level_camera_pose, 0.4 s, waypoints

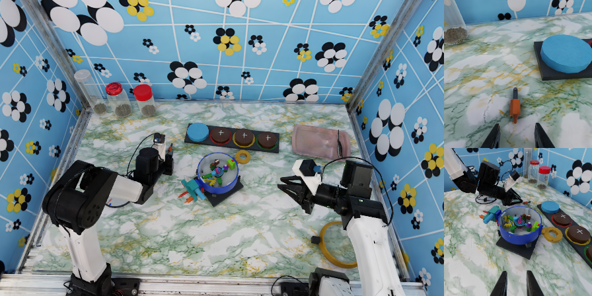R 174 671 339, -82 33 46, 49 0 87, 19. L -199 845 550, 17 46 87, 98 1 -19, 33. Camera 884, 1 83 56, 100 -1 0
R544668335418533546549500587019 L450711388517546587598501481033

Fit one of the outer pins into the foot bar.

R544668335418533546549500587018 L451718395516547587598501481034
